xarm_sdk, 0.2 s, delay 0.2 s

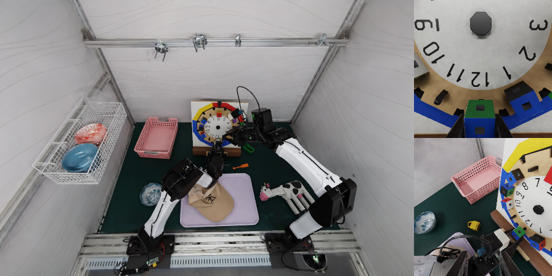R 377 -36 305, 43 75 -50, 78 -59 -22, 35. L 468 -5 114, 100 -6 -2, -6 -100 -1, 25. Camera -121 64 881, 64 -1 -77, -2 -100 0
right.set_servo_cartesian([377.3, -35.9, 305.2, -155.7, -56.8, 32.0])
right.set_gripper_position(326)
left.set_servo_cartesian([468.2, -4.8, 113.8, -137.3, -88.8, -46.3])
left.set_gripper_position(238)

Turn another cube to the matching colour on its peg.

right.set_servo_cartesian([377.5, -35.7, 305.0, -155.6, -56.8, 31.9])
right.set_gripper_position(330)
left.set_servo_cartesian([477.3, -6.0, 110.5, -139.3, -88.5, -44.2])
left.set_gripper_position(141)
